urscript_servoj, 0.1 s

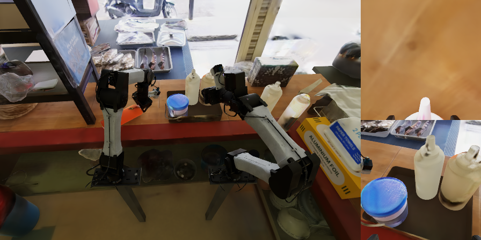R joints 20 45 50 -33 1 0, 271 -164 273, 83 29 -47, 33 -94 0, 80. L joints -15 120 91 -59 -11 35, 397 188 37, 7 18 -98, -76 -62 -17, 47. Camera -342 -4 796, 65 -3 -76, -3 -100 1
servoj([0.3536, 0.7865, 0.8700, -0.5759, 0.0191, 0.0007]) # right
rq_move(40) # right
servoj([-0.2629, 2.1020, 1.5819, -1.0289, -0.1938, 0.6137]) # left
rq_move(128) # left

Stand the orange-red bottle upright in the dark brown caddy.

servoj([-0.2177, 1.9026, 1.5476, -1.0172, -0.0919, 0.6937]) # left
rq_move(248) # left
